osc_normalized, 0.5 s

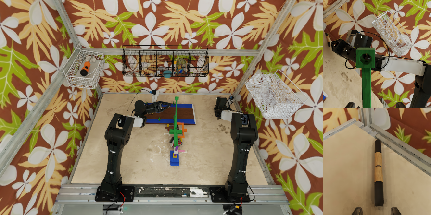R 571 -438 42, 61 -61 -50, -71 -71 -1, 28. L 457 15 204, 16 -98 15, -57 3 82, 42. Camera -109 64 874, 63 0 -78, 0 -100 1

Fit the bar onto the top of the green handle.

[0.040, -0.056, -0.052, 0.000, 0.000, 0.000, 0.39, 0.000, 0.000, 0.000, 0.000, 0.000, 0.000, 0.08]
